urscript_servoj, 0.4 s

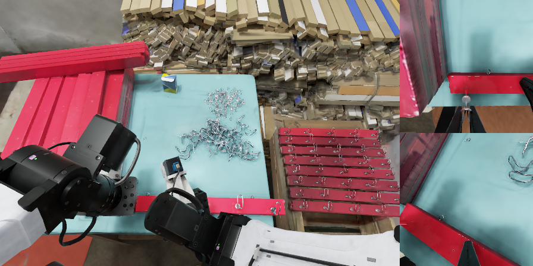R joints 67 93 31 11 18 41, 182 73 29, 52 44 -74, 41 -88 -24, 0. L joints -24 63 37 -56 -4 -23, 171 168 78, 16 1 -99, -1 -100 -1, 11. Camera 56 5 569, 48 1 -88, 1 -100 0
servoj([1.1770, 1.6170, 0.5382, 0.1931, 0.3144, 0.7120]) # right
rq_move(255) # right
servoj([-0.4102, 1.1001, 0.6505, -0.9812, -0.0639, -0.4010]) # left
rq_move(226) # left

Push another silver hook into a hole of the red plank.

servoj([1.1767, 1.6196, 0.5481, 0.1605, 0.3077, 0.7089]) # right
servoj([-0.4110, 1.1139, 0.6431, -0.9615, -0.0631, -0.3994]) # left
rq_move(255) # left
